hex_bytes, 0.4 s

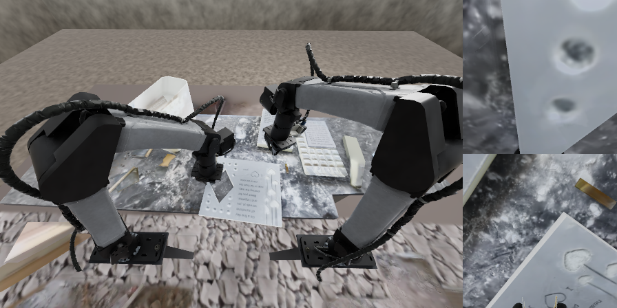R 158 468 340, 0 100 -2, 47 -2 -88, 23. L -85 547 247, -6 99 -9, 99 4 -14, 20. Camera 565, 0 82 57, 100 0 0

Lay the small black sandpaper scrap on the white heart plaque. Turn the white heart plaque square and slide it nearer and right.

8017FB808800800800C2D7F5806802818801803FFF
